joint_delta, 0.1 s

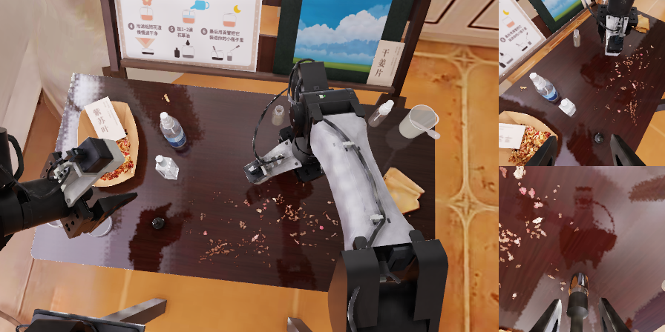R joints 15 119 94 -65 0 -107, 380 -126 44, -2 1 -100, 85 52 -2, 38. L joints 5 63 58 -53 38 44, 269 153 206, 46 -57 -68, -77 -63 2, 53. Camera 179 -53 760, 24 3 -97, 14 -99 0

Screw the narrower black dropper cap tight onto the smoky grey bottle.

R502494495514504498501 L500500500500500500501
